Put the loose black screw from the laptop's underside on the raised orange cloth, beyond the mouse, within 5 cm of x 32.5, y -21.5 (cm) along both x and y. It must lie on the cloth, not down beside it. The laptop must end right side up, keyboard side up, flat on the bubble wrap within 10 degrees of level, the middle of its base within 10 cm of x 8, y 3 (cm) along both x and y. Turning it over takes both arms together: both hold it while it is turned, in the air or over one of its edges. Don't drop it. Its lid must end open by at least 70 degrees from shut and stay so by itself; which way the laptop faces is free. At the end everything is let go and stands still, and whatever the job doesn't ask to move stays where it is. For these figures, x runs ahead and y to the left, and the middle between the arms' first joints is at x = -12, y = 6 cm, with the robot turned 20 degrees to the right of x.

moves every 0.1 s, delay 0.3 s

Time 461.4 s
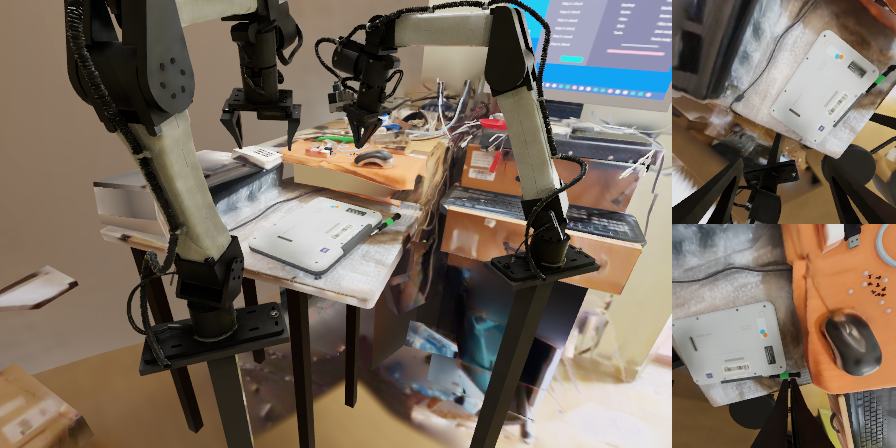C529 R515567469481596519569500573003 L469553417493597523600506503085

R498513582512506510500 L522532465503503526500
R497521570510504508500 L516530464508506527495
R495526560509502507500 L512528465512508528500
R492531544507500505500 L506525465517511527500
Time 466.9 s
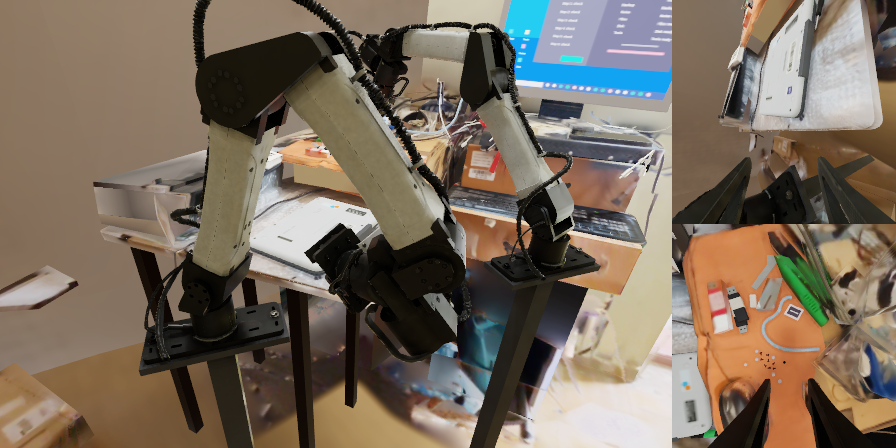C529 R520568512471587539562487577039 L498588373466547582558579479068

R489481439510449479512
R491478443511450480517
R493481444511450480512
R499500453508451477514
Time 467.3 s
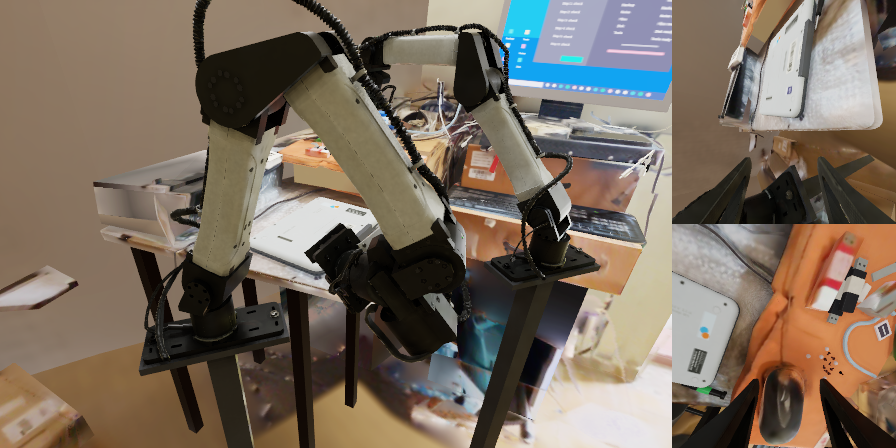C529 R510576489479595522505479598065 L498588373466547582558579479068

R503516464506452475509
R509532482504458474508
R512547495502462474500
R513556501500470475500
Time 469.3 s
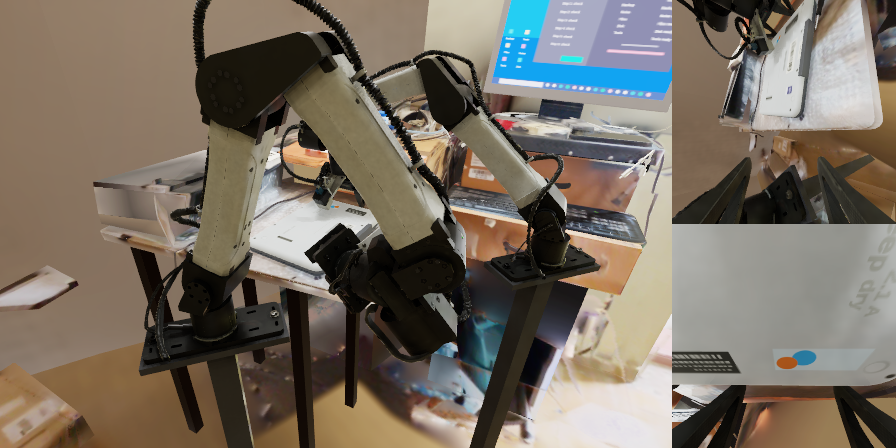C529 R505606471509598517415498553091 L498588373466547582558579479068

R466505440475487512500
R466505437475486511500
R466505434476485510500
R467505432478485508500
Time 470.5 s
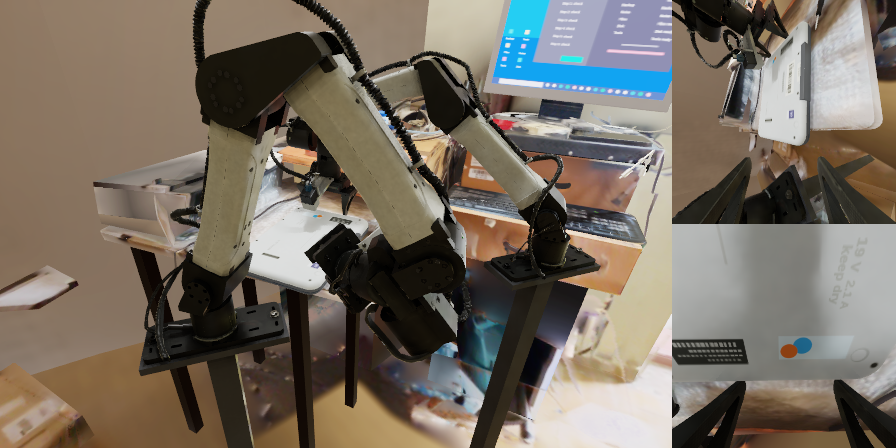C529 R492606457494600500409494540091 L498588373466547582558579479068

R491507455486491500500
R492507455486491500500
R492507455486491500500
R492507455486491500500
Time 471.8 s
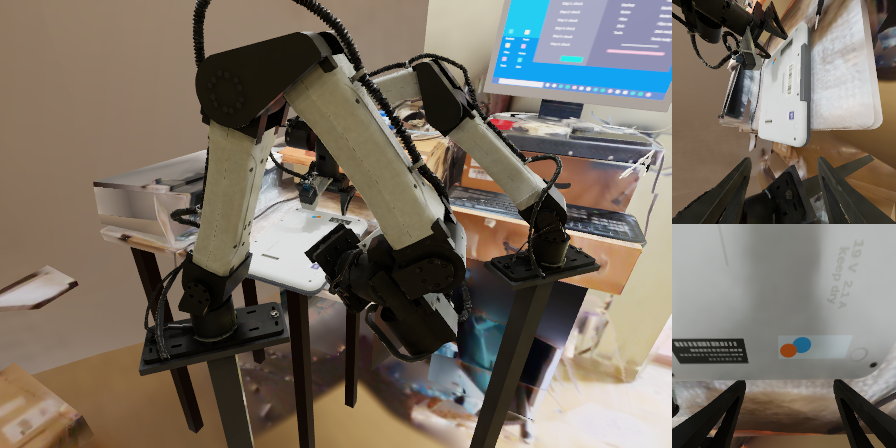C529 R492606456494600499408495540091 L498588373466547582558579479068

R490505471487494502500
R489506469486493502500
R489506468486493502500
R489506467485493502500
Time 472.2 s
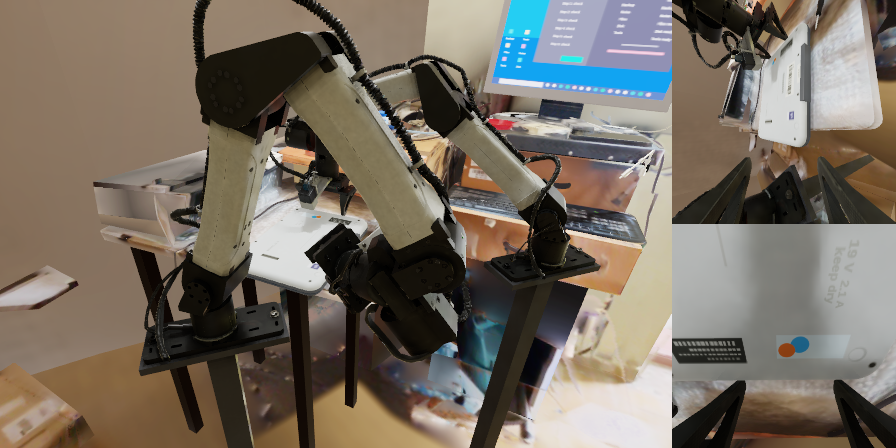C529 R491606457494600497408496540091 L498588373466547582558579479068

R490507466485493502500
R491507466486494502500
R492507467487494501500
R492507467487494501500
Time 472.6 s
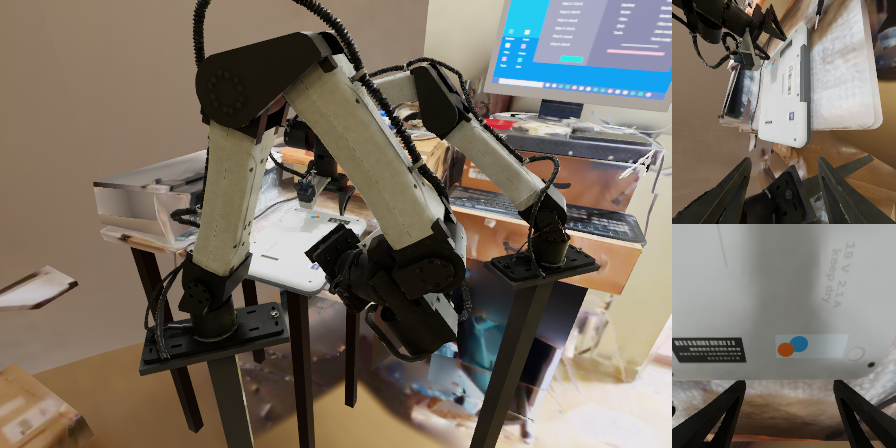C529 R491606456494600495408496539091 L498588373466547582558579479068

R492506467487494501500
R493506467487494501500
R493507468487494501500
R493507468487494501500
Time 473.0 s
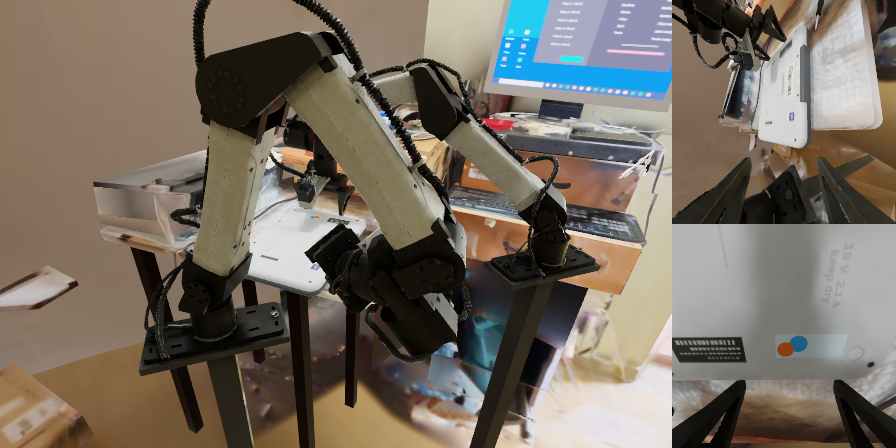C529 R490606456493600494408496538091 L498588373466547582558579479068

R493507467487494501500
R492506463486494502500
R491507459485494502500
R492507460485494502500
R491507457485494502500
R490507454484493502500
R490507451484493502500
R490507451484493502500
R489507449483493503500
R489507446482493503500
R489507446483493503500
R490506447483493502500
R491505449484493502500
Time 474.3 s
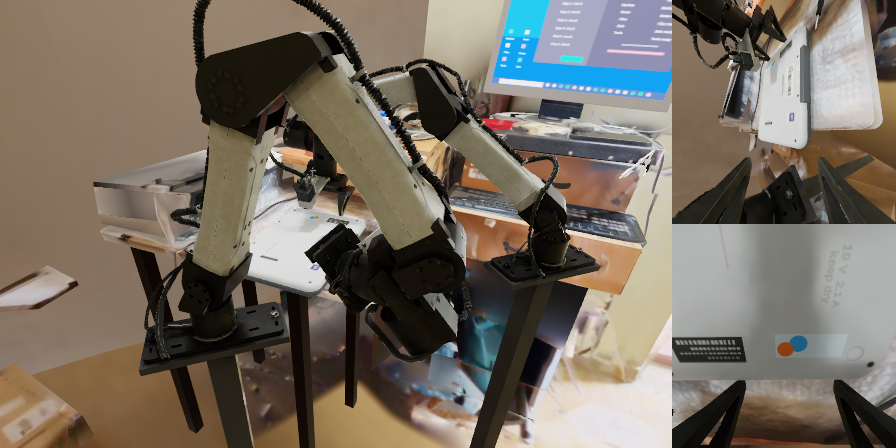C529 R490606456493599493408496538091 L498588373466547582558579479068

R491505449484493501500
R492505450485493501500
R492505450485493501500
R492505450485493501500
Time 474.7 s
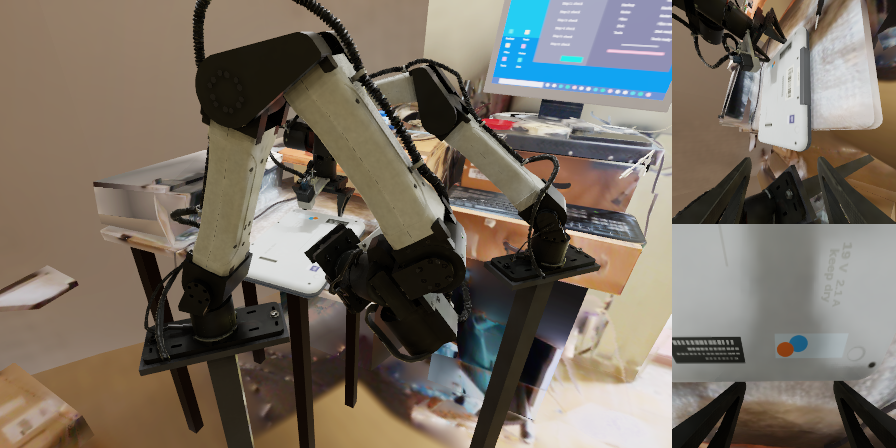C529 R489606455491599491408495538091 L498588373466547582558579479068

R492505450485493501500
R492505450485493501500
R492504446485491501500
R491503443485490501500
R491503443485489501500
R492502440485488500500
R493502440485488500500
R495501442486488499500
R498500445486488499500
R500500448487488498500
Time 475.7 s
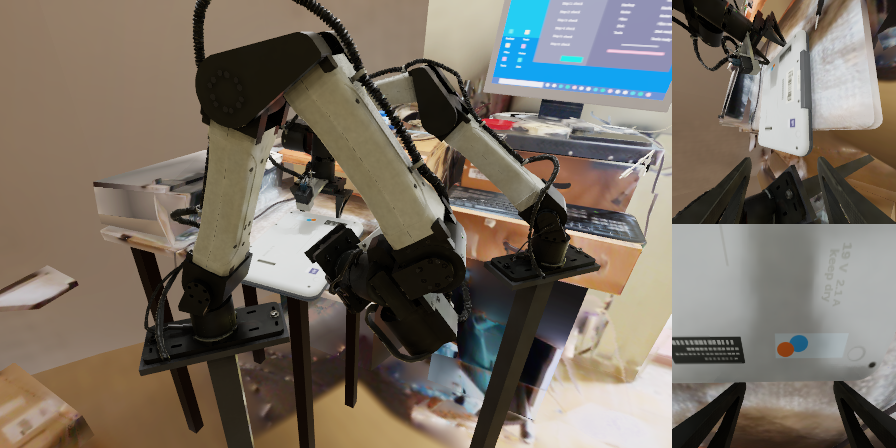C529 R488607452490599490407494535091 L498588373466547582558579479068

R501500450487489498500
R502500451487489498500
R502500452487490498500
R502500452487490497500
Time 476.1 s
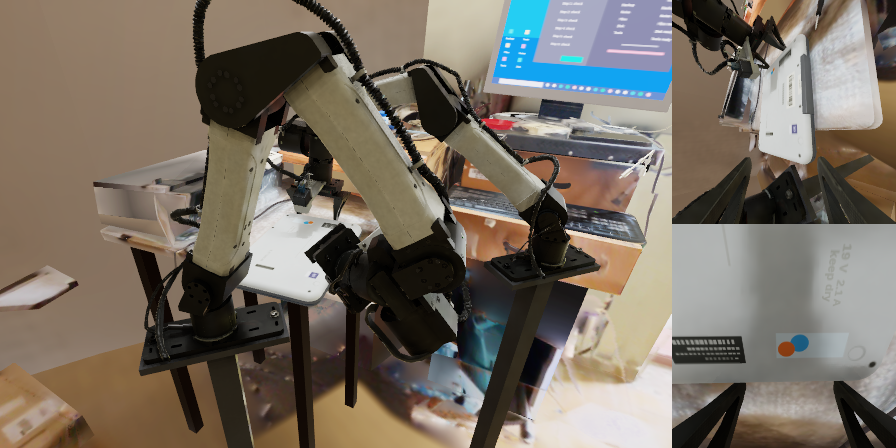C529 R486607450490599489406494533091 L498588373466547582558579479068

R502500452487490497500
R502499452487490497500
R502499452487490497500
R502499452487490497500
R503499467490493497500
R505498482493497496500
R506498496496500495500
R506497509499504494500
R506485509499503498500 L496508501502500506500
R508472504500501501500 L494517501503500510500
R516456495501500510500 L491529502505500515500
R520442486502498519500 L489538503505500518500
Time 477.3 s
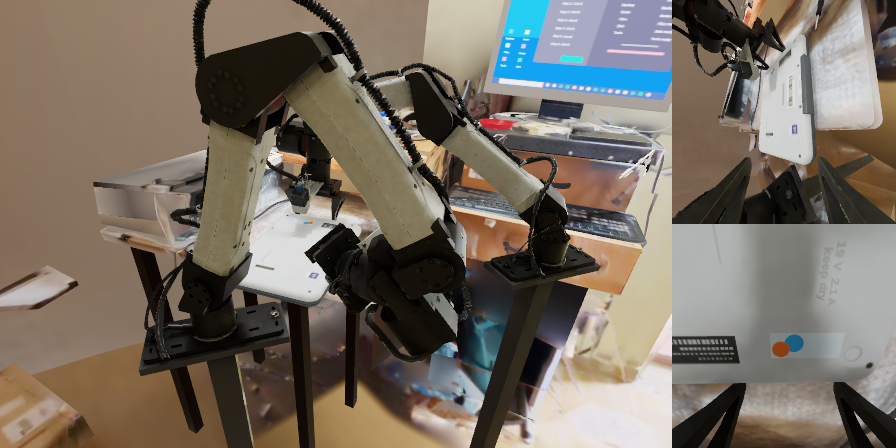C529 R485607450490599489406495533091 L498588373466547582558579479068

R522435472505496532500 L488541504505500517500
R510433467508494545500 L488543505504500513500
R507443462509493551500 L486539508502500508500
R501451460509492552500 L484537511501500503500
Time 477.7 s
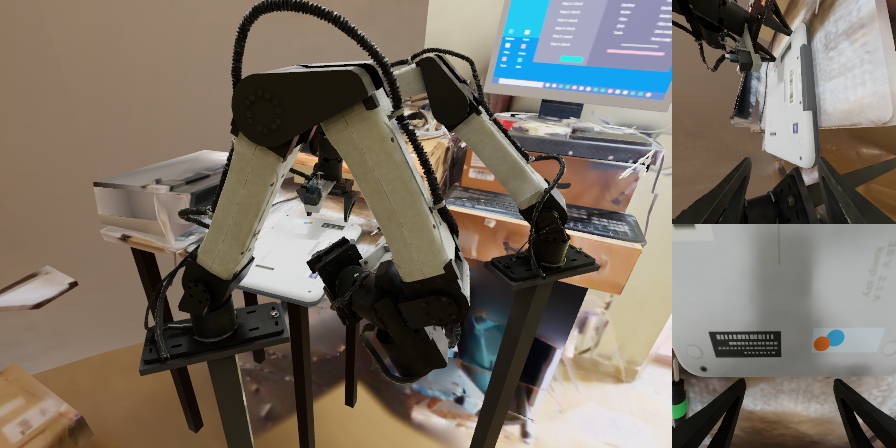C529 R494604446489599488406494534091 L496593374459536584543589484068

R497455459509492553500 L484532514
R494452458509491554500 L485530517499500495500
R489459467507493551500 L488529517499501494500
R484465477507494547500 L487530517499501493500
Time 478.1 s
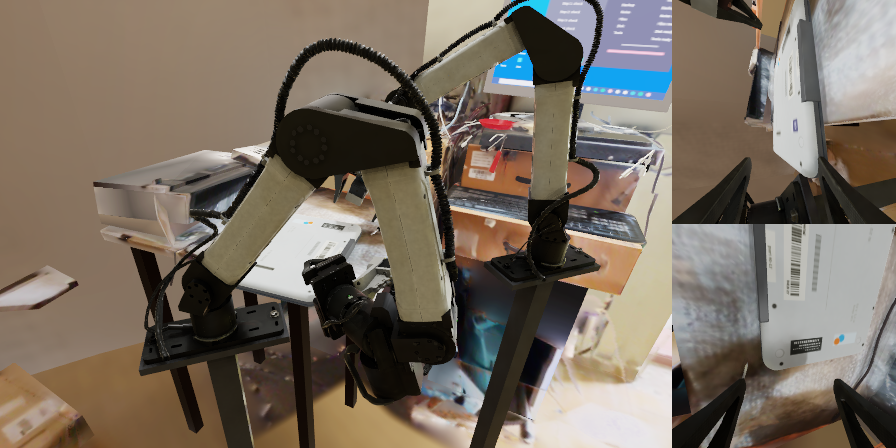C529 R509594433455589492414459529091 L491598376453524585527596488068

R478476489506495541500 L490530515498501492500
R477481495505495536500 L493529512498501491500
R475479498505496532500 L497529509498501490500
R477479500504496528500 L499528506498501489500
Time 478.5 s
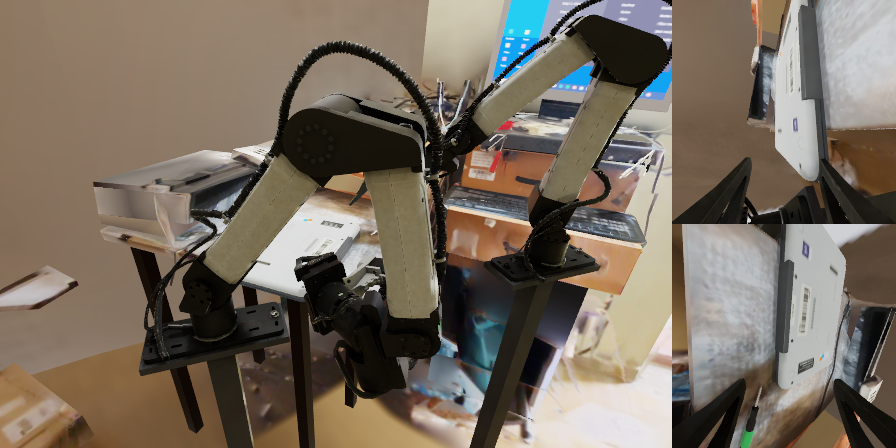C529 R514594422427568493432430522091 L487599379452521585523597489067

R480476500504497524500 L499528505498501488500
R483474501504497521500 L500526505499501489500
R486475501503498517500 L500523505499501490500
R489476500502498514500 L501521504499501492500
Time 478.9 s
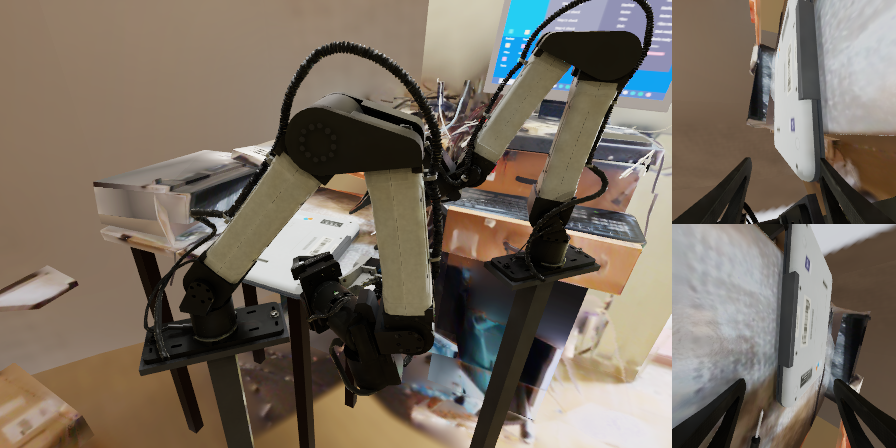C529 R512598421416553492446418518091 L486600381452522585522597488067

R492478500501499511500 L501519503499501492500
R494481500500499509500 L502519502499501492500
R495484500500499507500 L502519502499501492500
R496485500500499506500 L502519502499501492500
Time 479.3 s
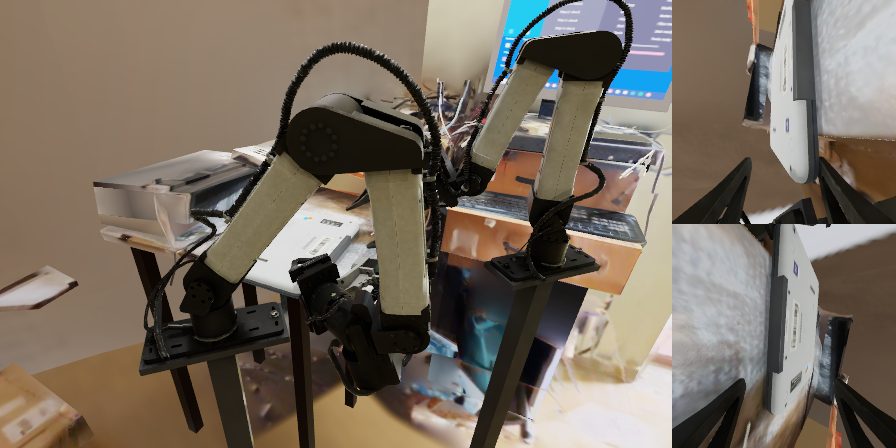C529 R509596421411545492454412515091 L485601381453523585525596488067

R497487500500499505500 L502519502499501492500
R498490500500500504500 L502519502499501492500
R498491501500500503500 L502519502499501492500
R499493501 L502519502499501492500
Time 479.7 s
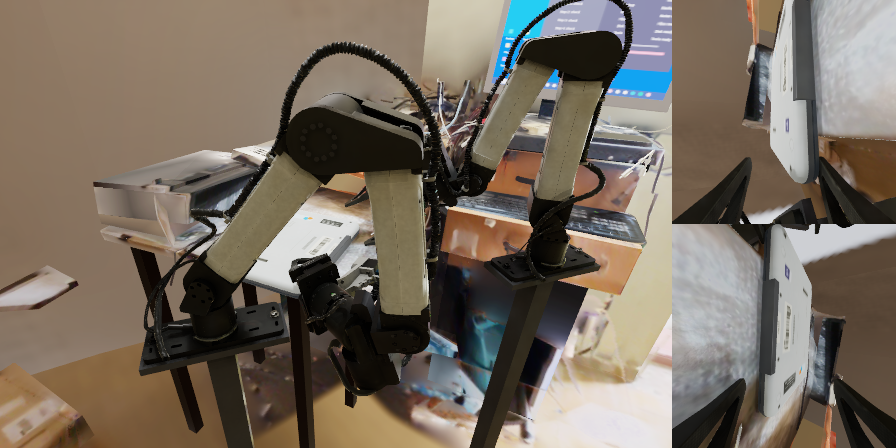C529 R508594421410542491457411515091 L485601381453523585525596488067

R499495501 L502519502499501492500
R499497500 L502519502499501492500
L502519502499501492500
L502519502499501492500
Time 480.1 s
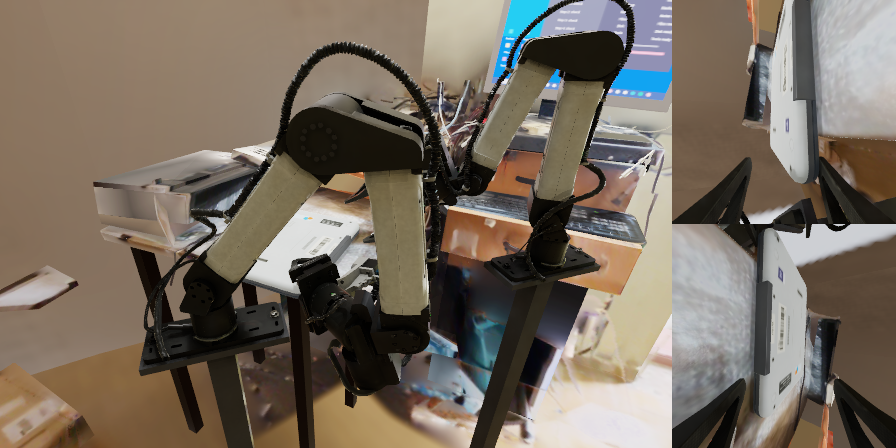C529 R508592421408539491460410515091 L485601381453523585525596488067

L502519502499501492500
L502519502499501492500
L502519502499501492500
L505519500498500492500
L507519499497500491500
L509520498496500491500
L507520499495499491500
L506519499495499490500
L506518498495499490500
L506517497496500490500
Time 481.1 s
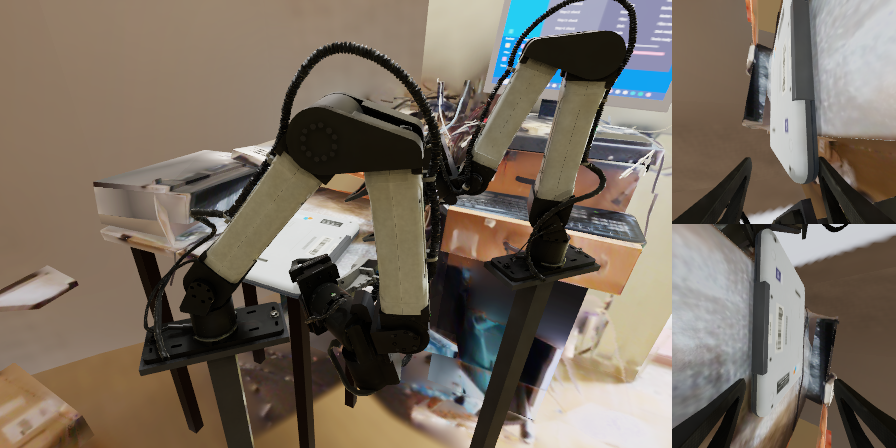C529 R508592421408539491460409515091 L485601381453523585524596487067

L506515497497500490500
L506515497497499490500
L506515497497499490500
L506513497497499491500
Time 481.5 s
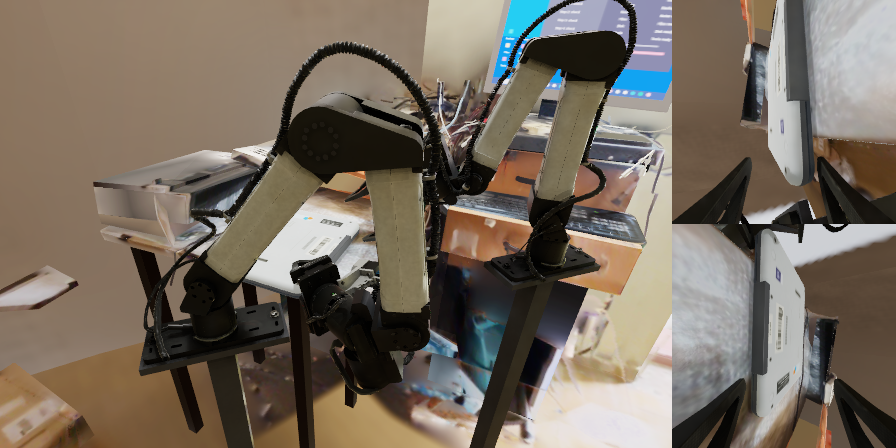C529 R508592421408539491460409515091 L485603382452525584524596485067

L504510498498499492500
L503507498499499494500
L501505498499499496500
L500503499
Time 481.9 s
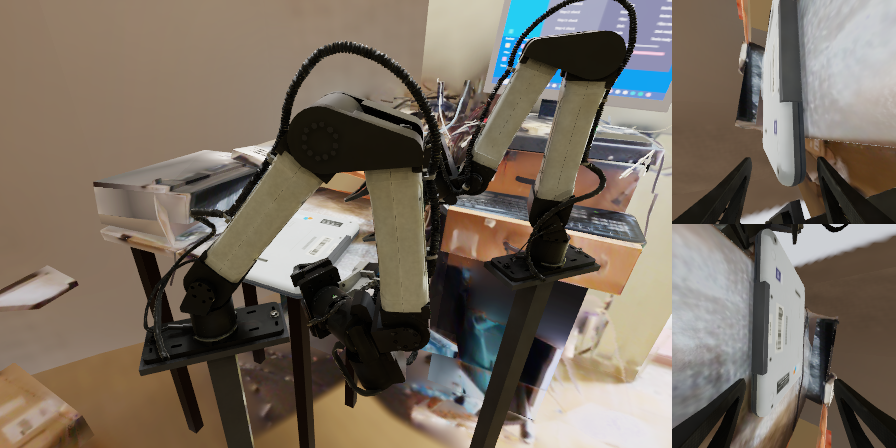C529 R508592421408539491460409515091 L486605382453528584528595484067

hold
hold
hold
hold
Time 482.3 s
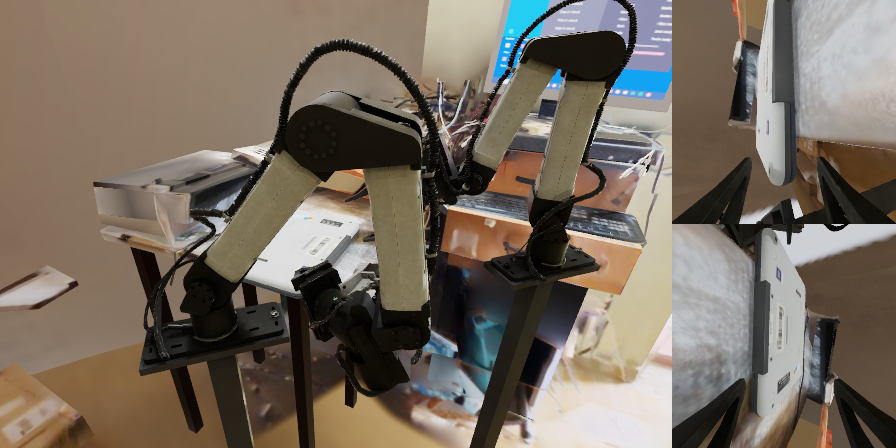C529 R508592421408539491460410515091 L487606381454531583532593483067

L497499501
L495499503
L493499504
L495499504
L496500504
L496500505
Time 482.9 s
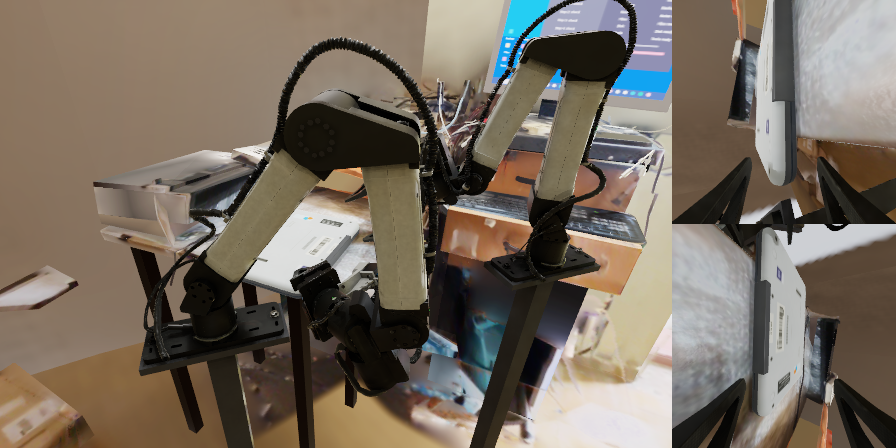C529 R508592421408539491460410515091 L486606381454531583533593483067

L494500506
L495500506
L496500506
L497500506
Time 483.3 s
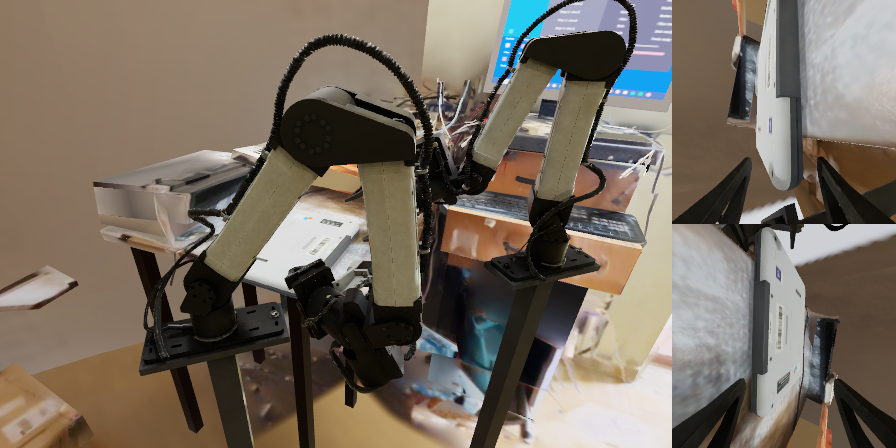C529 R508592421408539491460410515091 L484606382453532582533593483067

L496500507
L497499507501503501500
L498499508501503501500
L499499508501504500500
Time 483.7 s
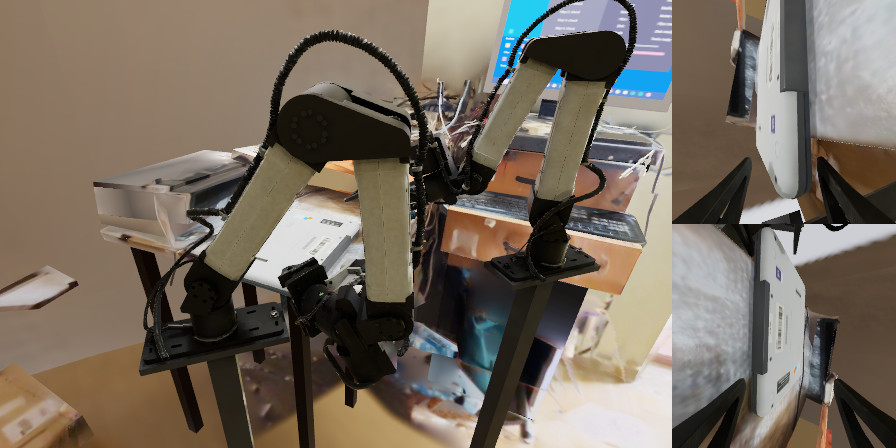C529 R508592421408539491460410515091 L481606383452532582534593483067

L501499507501504500500
L504499506501504500500
L506499505501504501500
L506499505501504501500
